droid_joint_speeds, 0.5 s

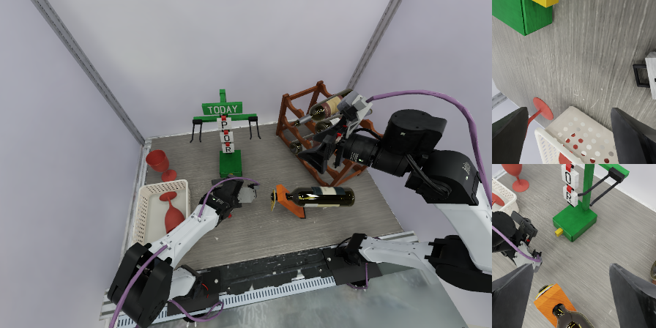R joints 40 66 99 -48 -1 -1, 244 -104 443, 73 62 -27, 65 -76 0, 69. L joints -39 82 48 -21 -20 59, 317 164 103, 64 -7 -76, -77 -1 -64, 72. Camera -27 107 824, 53 -8 -84, -17 -99 -1

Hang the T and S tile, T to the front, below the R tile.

[0.00, 0.00, 0.00, 0.00, 0.00, 0.00, 0.20, 0.02, 0.05, 0.16, -0.44, 0.10, 0.54, 0.19]
